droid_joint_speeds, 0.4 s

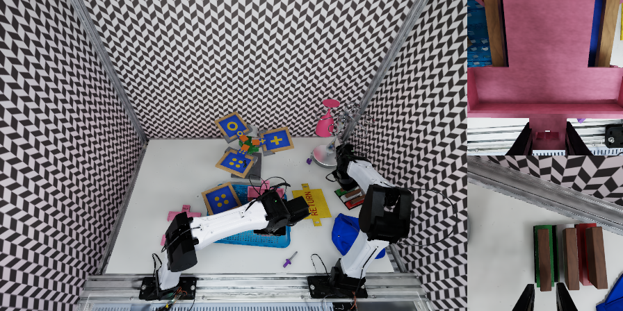R joints -10 106 78 -46 24 56, 381 -440 83, 16 -45 -88, -94 -35 1, 23. L joints -70 112 107 -80 -11 -66, 163 -52 158, 21 -2 -98, -7 -100 0, 32. Camera -107 58 905, 63 1 -78, -1 -100 -1

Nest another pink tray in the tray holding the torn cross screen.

[0.00, 0.00, 0.00, 0.00, 0.00, 0.00, 0.75, 0.00, 0.00, 0.01, 0.00, 0.00, 0.00, 1.00]
